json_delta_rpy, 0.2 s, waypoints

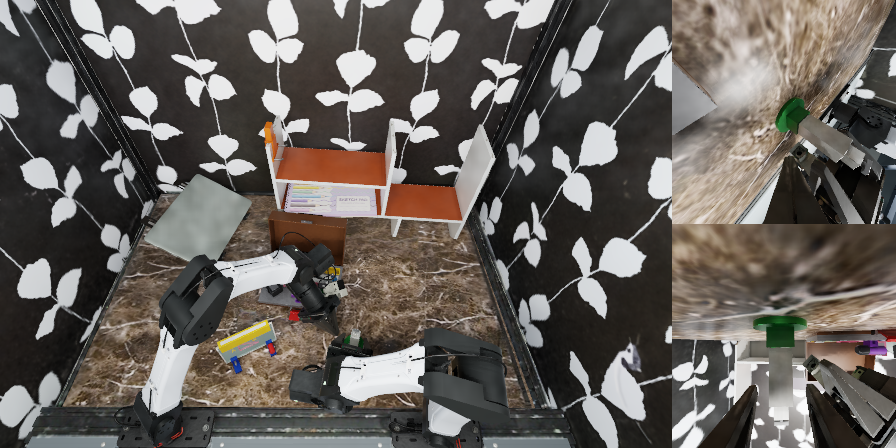R 179 -120 71, 83 -21 -52, 24 97 0, 50. L 211 -72 50, -48 -54 -69, -22 -68 70, 0. Camera -131 -64 882, 65 -1 -76, 0 -100 2

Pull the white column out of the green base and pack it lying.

{"right": {"position": {"x": 0.2, "y": 0.0, "z": -0.1}, "rotation": {"roll": 0.1, "pitch": 0.0, "yaw": -0.1}}, "left": {"position": {"x": 0.3, "y": -0.1, "z": 0.0}, "rotation": {"roll": 0.0, "pitch": -0.1, "yaw": -0.1}}}
